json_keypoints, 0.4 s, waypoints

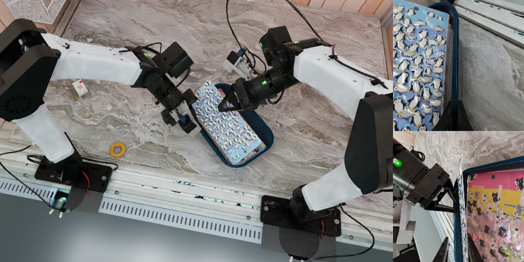R 210 -69 126, -23 70 -67, 49 -52 -70, 22. L 176 -5 61, -25 -66 -71, -65 66 -38, 7. Camera -145 -60 725, 42 8 -91, 18 -98 0
{"right": {"points": [237.1, -153.9, 206.7, 199.4, -58.6, 140.7, 219.8, -80.3, 111.1]}, "left": {"points": [205.9, 74.4, 145.4, 166.7, 4.1, 55.3, 184.5, -14.0, 65.9]}}

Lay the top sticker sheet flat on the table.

{"right": {"points": [242.7, -157.3, 200.9, 210.7, -67.3, 127.7, 220.6, -77.4, 113.6]}, "left": {"points": [209.3, 77.3, 142.6, 176.7, 6.1, 51.1, 190.1, -6.8, 58.5]}}
